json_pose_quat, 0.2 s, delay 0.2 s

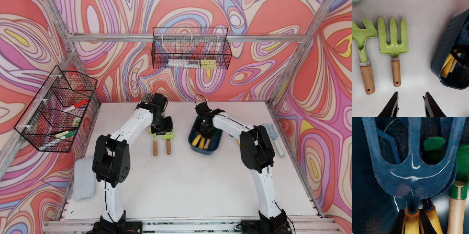R 464 -77 38, 27 13 -96, -51 -82 -25, 19. L 411 104 140, 22 -32 -92, 3 -94 34, 36. Camera -123 67 899, 64 -1 -77, -1 -100 0
{"right": {"position": [0.464, -0.077, 0.038], "rotation": [0.099, -0.948, 0.282, -0.112], "gripper": 0.019}, "left": {"position": [0.411, 0.104, 0.140], "rotation": [0.169, 0.979, 0.033, 0.108], "gripper": 0.036}}

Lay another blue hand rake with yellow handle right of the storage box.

{"right": {"position": [0.456, -0.099, 0.125], "rotation": [0.107, -0.962, 0.216, -0.130], "gripper": 0.000}}
